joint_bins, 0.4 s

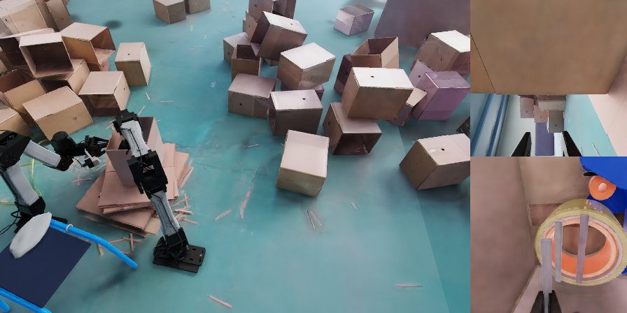R joints 40 109 108 -81 -13 32, 273 -30 192, -4 27 -96, 15 -95 -27, 6. L joints -5 101 31 70 58 90, 358 131 172, 44 -90 0, 0 0 -100, 28. Camera -362 -605 1079, 64 13 -76, 20 -98 1

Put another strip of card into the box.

128 129 120 134 129 129 0 128 128 128 128 128 128 77
